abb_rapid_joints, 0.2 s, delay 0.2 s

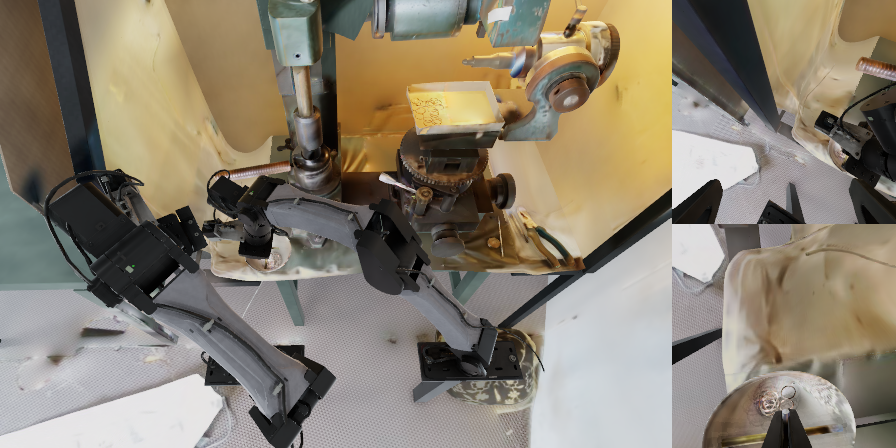R joints 62 136 125 -62 1 -25, 250 238 76, 14 25 -96, 99 -8 13, 4. L joints 52 47 82 -83 16 17, 137 335 319, 60 33 -73, 48 -88 0, 92. Camera -155 38 823, 53 1 -85, -1 -100 -2
T_ROB_R: MoveAbsJ [62.3,135.6,124.8,-62.1,1.2,-25.0], vmax, fine, tool0;
T_ROB_R: g_MoveTo 4.3;
T_ROB_L: MoveAbsJ [51.5,47.3,82.1,-83.3,15.9,17.3], vmax, fine, tool0;
T_ROB_L: g_MoveTo 92.0;

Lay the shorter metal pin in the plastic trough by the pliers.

T_ROB_R: MoveAbsJ [62.3,136.8,135.0,-71.5,1.1,-25.0], vmax, fine, tool0;
T_ROB_R: g_MoveTo 0.0;
T_ROB_L: MoveAbsJ [52.2,46.8,82.4,-83.0,16.8,17.8], vmax, fine, tool0;
